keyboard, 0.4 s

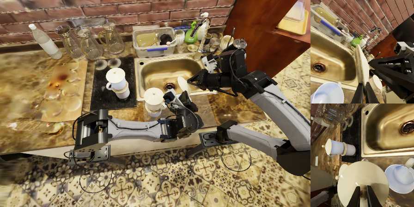R 159 504 367, -67 61 41, 70 71 9, 12. L 129 518 311, 17 6 98, 69 -72 -7, 5. Camera 761, -1 89 45, 100 1 0

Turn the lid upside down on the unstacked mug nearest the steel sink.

R> z18 L> a1 x5
